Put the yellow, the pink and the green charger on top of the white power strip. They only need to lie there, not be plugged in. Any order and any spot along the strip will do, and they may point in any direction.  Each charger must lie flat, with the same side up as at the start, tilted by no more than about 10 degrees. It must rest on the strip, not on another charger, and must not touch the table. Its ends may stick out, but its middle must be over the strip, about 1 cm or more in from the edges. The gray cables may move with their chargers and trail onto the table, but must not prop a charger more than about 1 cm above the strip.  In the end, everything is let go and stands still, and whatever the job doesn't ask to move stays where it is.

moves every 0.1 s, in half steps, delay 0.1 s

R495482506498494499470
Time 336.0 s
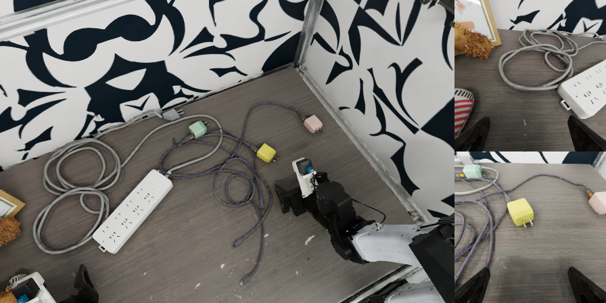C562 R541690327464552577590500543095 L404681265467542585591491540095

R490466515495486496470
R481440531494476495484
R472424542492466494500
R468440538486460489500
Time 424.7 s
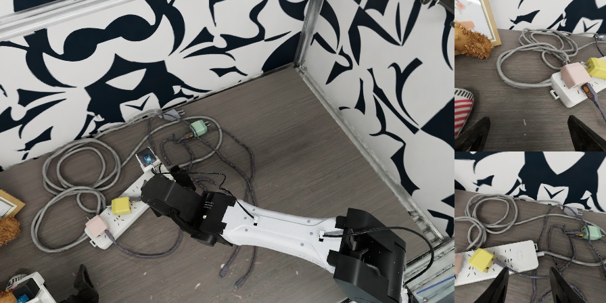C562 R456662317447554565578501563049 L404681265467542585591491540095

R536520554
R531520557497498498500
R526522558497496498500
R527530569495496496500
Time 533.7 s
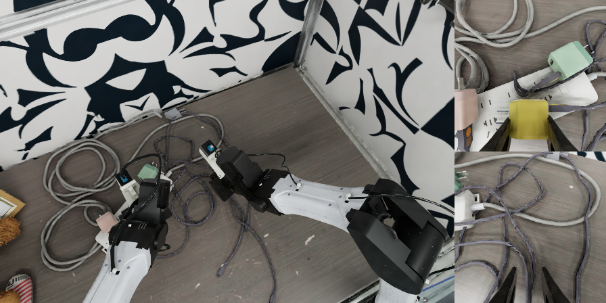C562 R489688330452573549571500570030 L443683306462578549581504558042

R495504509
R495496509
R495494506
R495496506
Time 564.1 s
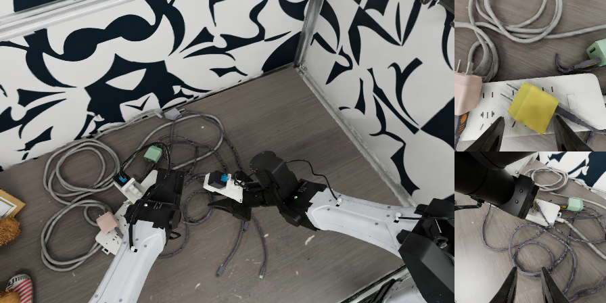C562 R487673306415552509511502599029 L442686307449578536563505577061

L502462514502546501500
L500460516502550501500
L499462517502552504500
L500464520502552504500
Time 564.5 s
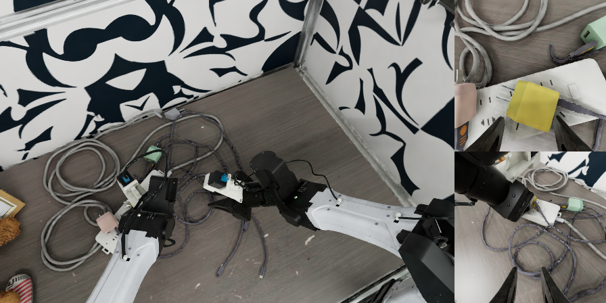C562 R487673306415552509511502599029 L442687306456579542576509564061

L500466520502552504500
L500470520503550502500
L502470517506536502500
L505470514506524502500
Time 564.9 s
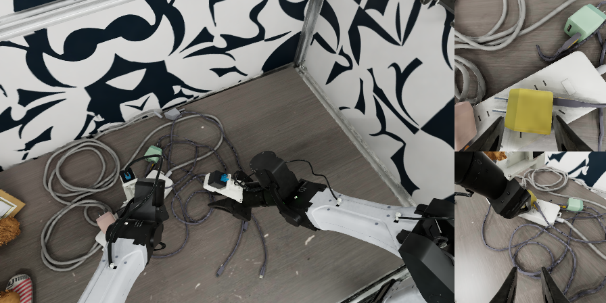C562 R487673306415552509511502599029 L441687307466580549589511544061

L505470509506516502500
L504470508506510499500
L505472507507508498500
L505472507507506498500
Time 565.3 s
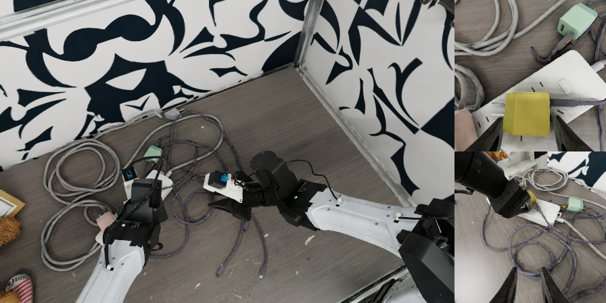C562 R487673306415552509511502599029 L441687308466580550590512541061

L505472507507506498500
L505472507507506498500
L503472505507506498500
L503472505507506498500
L503472505507506498500
L502472507507504498500
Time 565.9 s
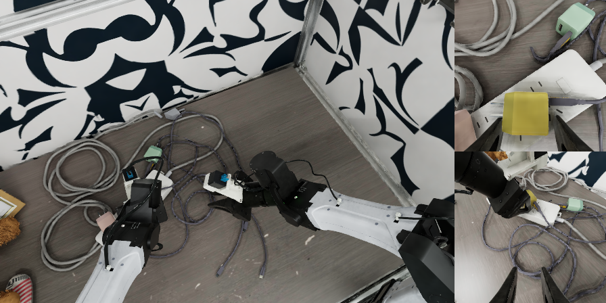C562 R487673306415552509511502599029 L441687308467580551591512540061

L501472506507504498500
L501472506507502498500
L501472506507502498500
L501472506507502498500
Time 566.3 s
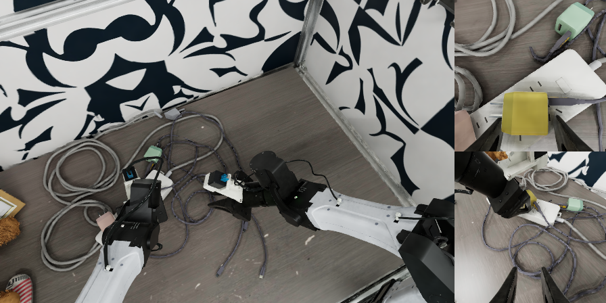C562 R487673306415552509511502599029 L441687308468580551591512539061

L501472506506502499500
L501472506506502499500
L501472506507502498500
L501472506507502498500
L501472506507502498500
L501472506506502499500
L501472506506502499500
L501472506507502501500
L501472506507502501500
L500476503503502500460
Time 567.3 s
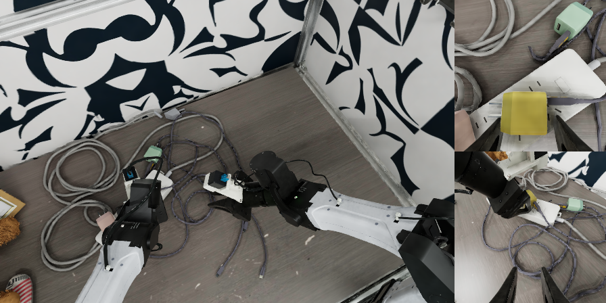C562 R487673306415552509511502599029 L442687308468580551591511539061

L500482500500500500460
L500482500500500500460
L500480500500500500460
L503476500500500500460
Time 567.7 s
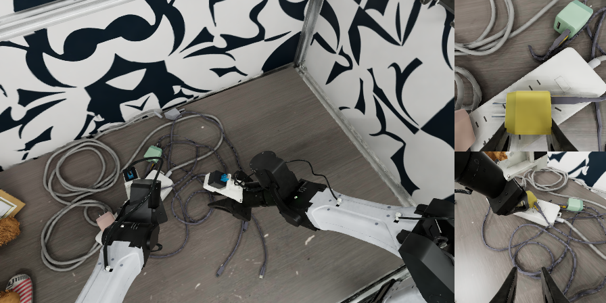C562 R487673306415552509511502599029 L442687308469580551592511539041

L508472499500500500460
L515476497500502500490
L517478495503506500490
L515478497
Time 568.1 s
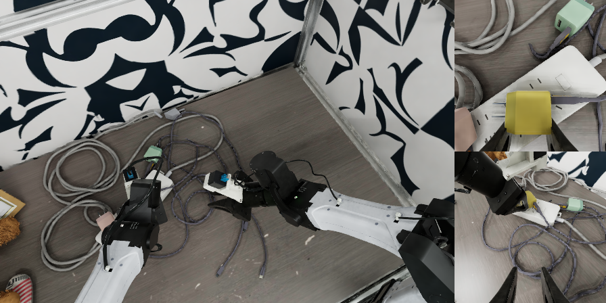C562 R487673306415552509511502599029 L442687307469581549592512538041

L514486498
L512490504
L509494505
L509496505
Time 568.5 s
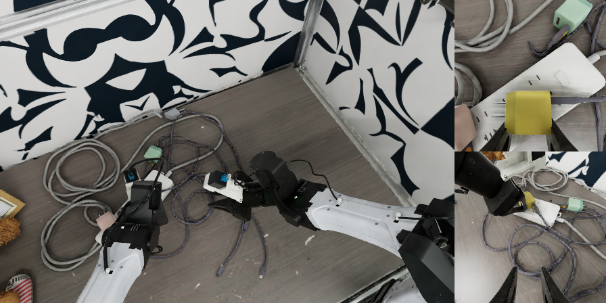C562 R487673306415552509511502599029 L442687306469581550592512538041

L510500503
L509498502
L509498502
L508498499
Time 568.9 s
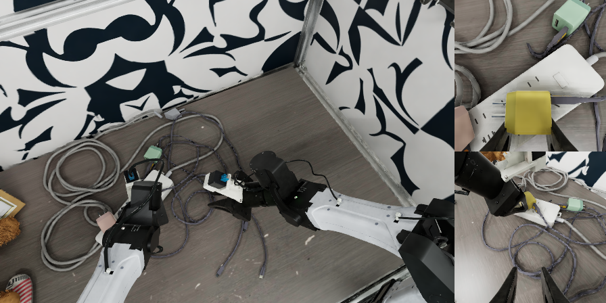C562 R487673306415552509511502599029 L442687307469580551592511538041

L508498499
L508498499
L508498499
L508498499
L508498499
L508498499
L508498499
L508498499
L506498499
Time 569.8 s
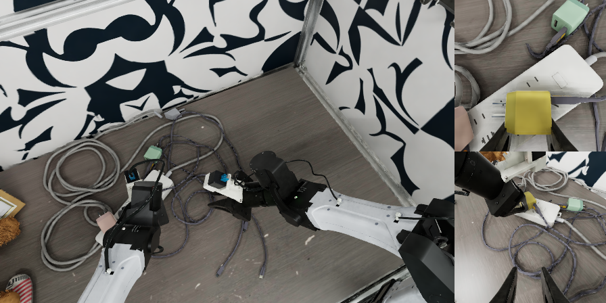C562 R487673306415552509511502599029 L443687307469580551592511538041

L504498498
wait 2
L507494498
L513492500498504499490
L511494499
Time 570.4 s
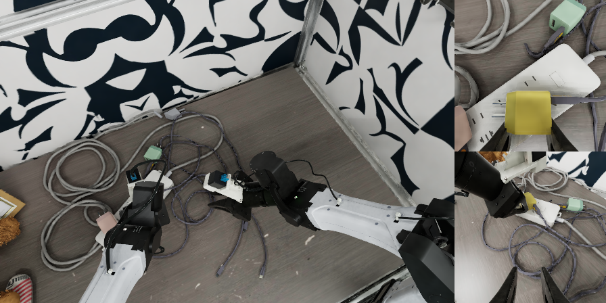C562 R487673306415552509511502599029 L444687307470580552592511537041

L508498499
hold
hold
hold
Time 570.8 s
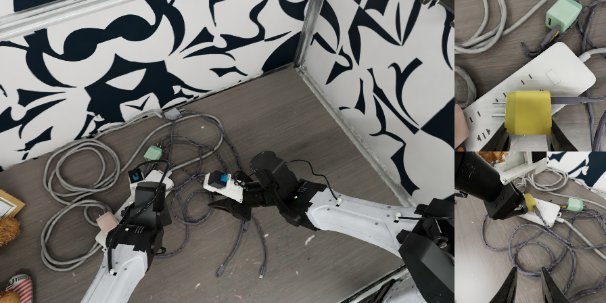C562 R487673306415552509511502599029 L445687307470580552593511536041

hold
L501496498500502500519
L502496497500502500519
L501496498500500500517
L496490502
L492484507506496502500
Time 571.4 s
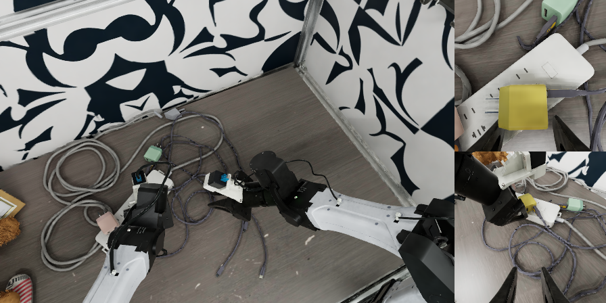C562 R487673306415552509511502599029 L446688305472582550594511533059

L491484508506496502500
L490484510506496502500
L490484510506496502500
L490484510506496502500
L490484510506496502500
L490484510506496502500
L490484510506496502500
L490484510506496502500
L490484510506496502500
L490484510506496502500
L493484509506496502500
L495484509506498502500
L495486509507498501500
